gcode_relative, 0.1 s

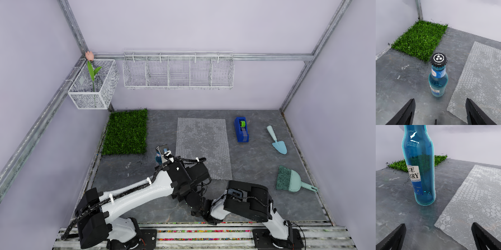R 243 119 45, 83 52 -18, 53 -85 0, 93. L 246 166 218, 77 39 -51, 46 -89 2, 64. Camera -111 84 901, 63 -1 -78, -1 -100 1

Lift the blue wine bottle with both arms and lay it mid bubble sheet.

T1 G91 G1 X-1.1 Y3.7 Z-0.8 A0.3 B-0.1 C0.1 S93.0
T2 G91 G1 X0.8 Y-0.8 Z-1.9 A0.1 B-0.1 C0.4 S62.3
